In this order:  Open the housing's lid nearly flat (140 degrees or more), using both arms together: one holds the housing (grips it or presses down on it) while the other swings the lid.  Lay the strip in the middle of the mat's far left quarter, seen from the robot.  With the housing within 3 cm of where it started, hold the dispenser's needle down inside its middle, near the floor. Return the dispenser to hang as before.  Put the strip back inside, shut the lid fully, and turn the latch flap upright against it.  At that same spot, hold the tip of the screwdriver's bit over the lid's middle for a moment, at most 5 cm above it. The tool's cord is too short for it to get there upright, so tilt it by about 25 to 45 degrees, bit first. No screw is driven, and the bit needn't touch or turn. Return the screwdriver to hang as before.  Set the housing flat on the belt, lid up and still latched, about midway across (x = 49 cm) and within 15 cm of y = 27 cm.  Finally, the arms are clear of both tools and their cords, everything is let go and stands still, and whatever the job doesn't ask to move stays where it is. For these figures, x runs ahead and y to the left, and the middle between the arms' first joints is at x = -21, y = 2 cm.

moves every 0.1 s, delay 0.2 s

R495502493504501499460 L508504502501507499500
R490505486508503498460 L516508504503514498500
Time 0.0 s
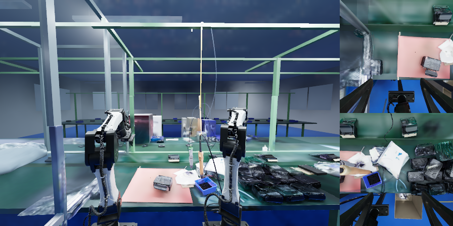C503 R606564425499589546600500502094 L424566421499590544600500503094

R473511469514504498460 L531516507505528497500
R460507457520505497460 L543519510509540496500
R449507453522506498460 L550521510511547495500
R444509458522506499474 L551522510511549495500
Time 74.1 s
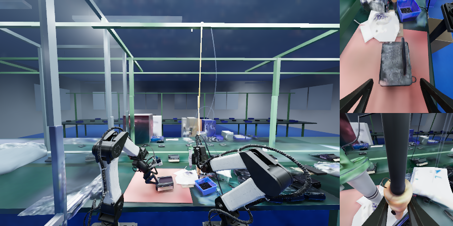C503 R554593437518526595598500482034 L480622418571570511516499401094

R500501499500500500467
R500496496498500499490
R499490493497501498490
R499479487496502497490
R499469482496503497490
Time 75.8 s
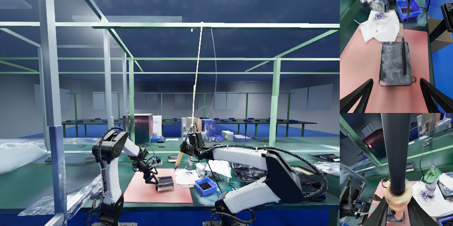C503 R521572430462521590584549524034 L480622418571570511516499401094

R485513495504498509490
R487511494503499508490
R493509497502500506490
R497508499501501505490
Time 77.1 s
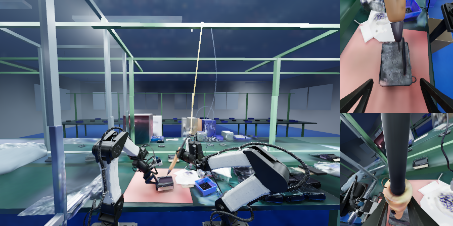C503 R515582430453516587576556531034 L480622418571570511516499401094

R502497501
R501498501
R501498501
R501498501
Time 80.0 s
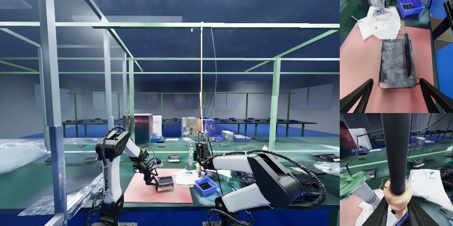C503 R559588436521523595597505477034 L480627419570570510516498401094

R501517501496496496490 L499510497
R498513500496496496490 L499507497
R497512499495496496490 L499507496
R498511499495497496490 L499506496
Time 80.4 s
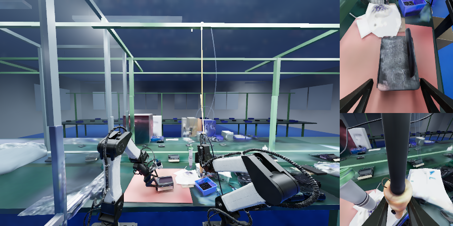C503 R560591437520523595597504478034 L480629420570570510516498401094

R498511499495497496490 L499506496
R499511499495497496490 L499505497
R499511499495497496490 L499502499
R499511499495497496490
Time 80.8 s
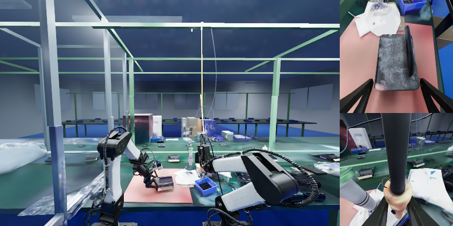C503 R560591437520523595598504479034 L480630419570570510516498401094

R499510498496498496490
R499509498496499497490
R500507498497500498490
R500505499
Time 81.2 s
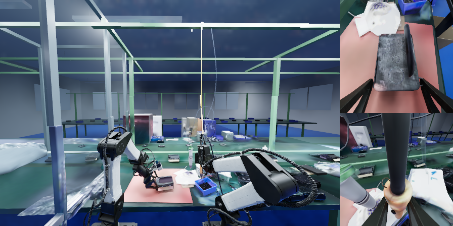C503 R560592437518524595598502481034 L480630419570570511516499401094

R500504499
R500504499
R500503499
R500502499
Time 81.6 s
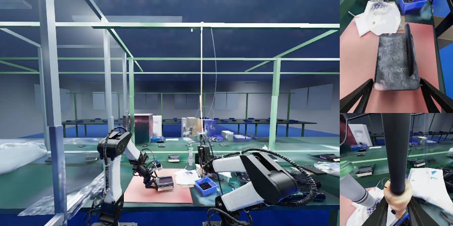C503 R560593437518525595598501481034 L480630419570570511516499401094

hold
hold
hold
hold
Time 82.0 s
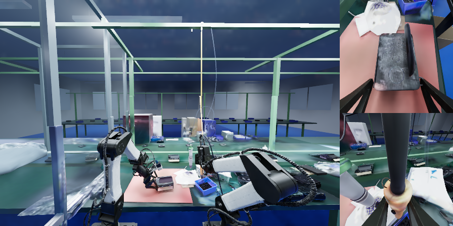C503 R560594437519526595598500481034 L480630419570570511516499401094

R500499500500500500523 L500500500499500500466
R500499500500500500523 L500500500499499500466
R500499500500500500520 L500500500499499500481
R500497500 L500500499499499500482
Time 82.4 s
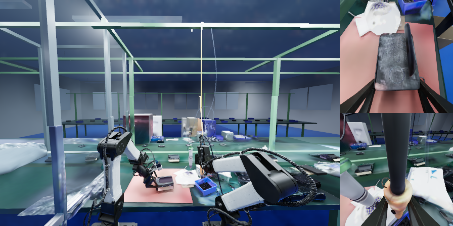C503 R560594437519527594598500481055 L480630419570570511516499401079

R500496501 L501500499499500500482
R500496501
R500496501 L500491498498499501490
R500496501 L499483496497499501490
R499498495 L498469496496499501490
R499501489500500500500 L497457496495499501490
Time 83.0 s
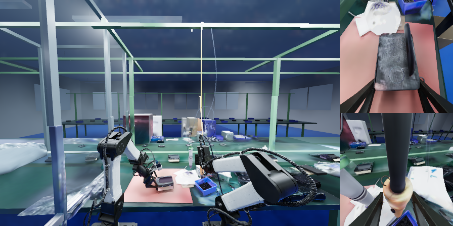C503 R560595437519527594598499481056 L479630418570571511516499401079

R499503478499501499500 L493453521500491499490
R501506470497503498500 L488456542504483499490
R503506466497505497500 L478468567506470499490
R506508465497507497500 L471474585508462499490
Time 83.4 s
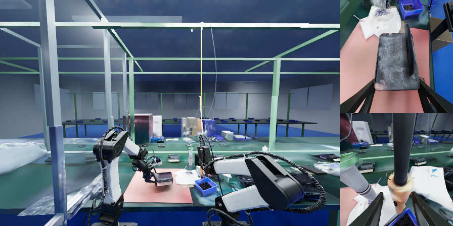C503 R557594433515526595599499484056 L477620422568572514523498403079

R506506467498509498500 L466480595508457498490
R506504470499510498500 L464482602508454498490
R498507472493506498500 L463482602508454498490
R491510473489502497500 L463479602509453498490
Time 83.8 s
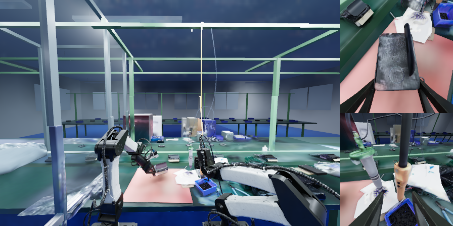C503 R554593423514525596599498486056 L467619442556574537557498418079

R482502476488499499500 L463478601509453499490
R477492481490499501500 L462478599509453499490
R475492483490499501500 L459480597509452500490
R474495484490498501500 L457483595509451501490
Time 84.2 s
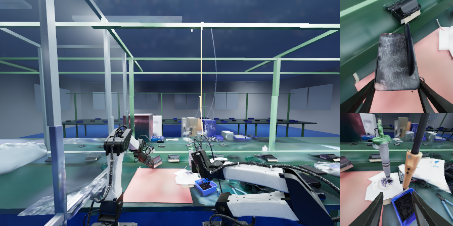C503 R544594416506536593600497495056 L456620467534576556586499449079

R478495485492499501500 L464486588509461500490
R480493488493500502500 L473490580508472499490
R488491493497502503500 L481496570506482498490
R494489497499503503500 L483502566504487499490
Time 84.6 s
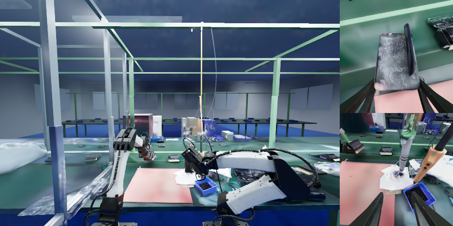C503 R533594411497546589600498504056 L447621492510575566599501484079

R501492499501504502500 L485506558505489499490
R503491500501503502500 L488507551505491500490
R503492500502503501500 L493507534506494500490
R504492501502503500500 L497505525507496501490
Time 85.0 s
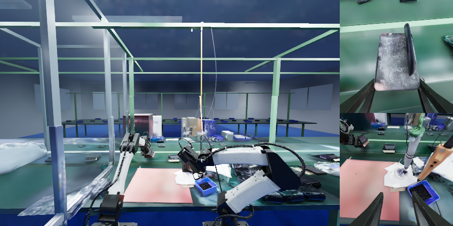C503 R530593410497548588600499504056 L444626510506574567600499492079

R504492501501503500500 L497499516507496501490
R504492501501503500500 L497494516508496501490
R504493501502503500500 L497492516508496501490
R504496501 L497493516508497501490
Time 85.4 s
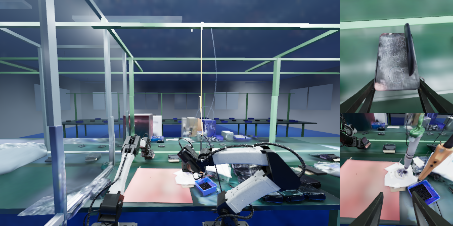C503 R530593410497548587600500504056 L444630511506575566600499493079

R503499500 L497493516508497501490
R502499500 L497493516508497501490
L497493516508497501490
L497493516508497501490
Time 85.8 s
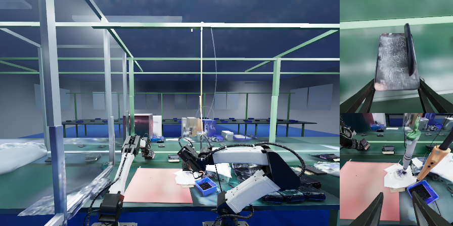C503 R531592410498547588600500502056 L444630511506575566600499493079

L497492515508497501490
L498491512507497501490
L499490510505498500490
L501490507504499500490
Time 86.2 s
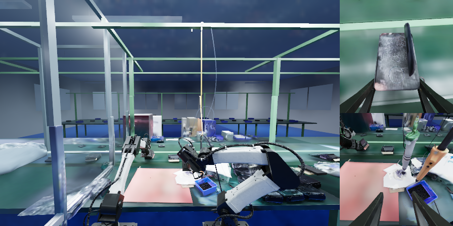C503 R531592410499547588600499501056 L443631514503573568600500495079

L501491505503500500490
L502492503
L501494502
L501495501
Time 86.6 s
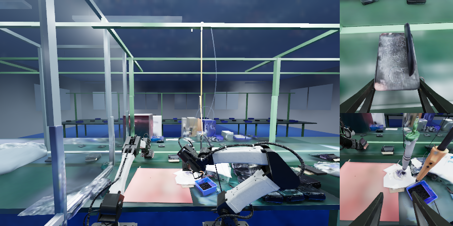C503 R531592410499547588600499501056 L442630515502571570600501497079

L500496501
L501498500
L501499499
hold
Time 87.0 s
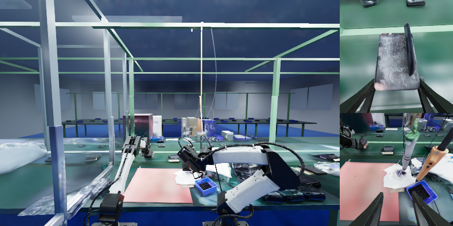C503 R531592410499547588600499501056 L442629516502570571600501497079

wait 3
L500502498
L500504498
L500506498
L500508499
L500510499
L501512498
L501514498
L501516497
L500519497
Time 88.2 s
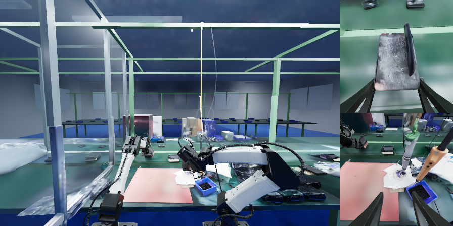C503 R531592410499547588600499501056 L442628516502569572600501497079

L500522496
L500523496
L500525495
L500526495497501500490
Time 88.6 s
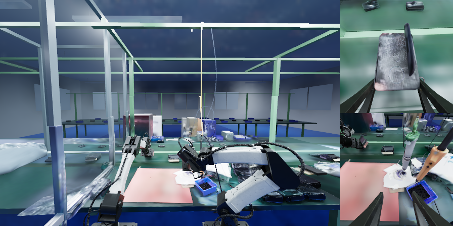C503 R531592410499547588600499501056 L442628517502568573600501497079

L500526495497501500490
L501525496
L501523496
L501521495
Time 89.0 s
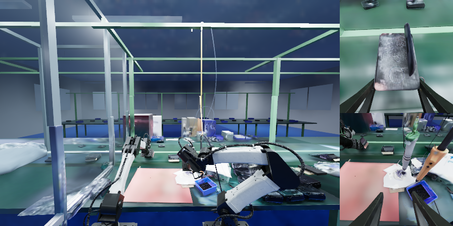C503 R531592410499547588600499501056 L442630517502569573600501497079

L501520495
L501519495497501500490
L500518495497500500490
L500518495497500500490
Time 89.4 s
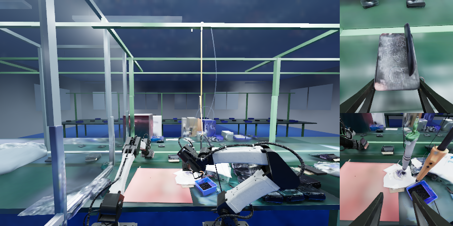C503 R531592410499547588600499501056 L442631517502568573600501497079

L500517495497500500490
L500514496
L500500500500500500490
hold
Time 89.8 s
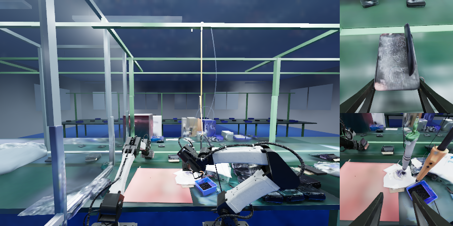C503 R531592410499547588600499501056 L442632517502568573600501497079

hold
hold
L500500500500500500516
L500500500500500500516
L500500500500500500513
